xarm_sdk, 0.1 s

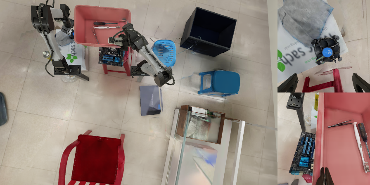R 142 -104 207, 16 71 -68, 97 0 23, 3. L 400 347 -90, 6 20 -98, 91 -42 -3, 92. Camera -250 -202 1093, 6 -7 -100, 0 -100 7
right.set_servo_cartesian([142.1, -104.5, 207.3, 161.4, -43.9, 102.9])
right.set_gripper_position(30)
left.set_servo_cartesian([399.9, 347.5, -89.6, -178.1, -12.1, 64.9])
left.set_gripper_position(841)

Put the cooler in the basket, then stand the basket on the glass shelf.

right.set_servo_cartesian([142.1, -104.4, 207.4, 161.4, -43.9, 102.8])
right.set_gripper_position(0)
left.set_servo_cartesian([408.6, 354.9, -130.8, -179.5, -14.6, 69.7])
left.set_gripper_position(849)
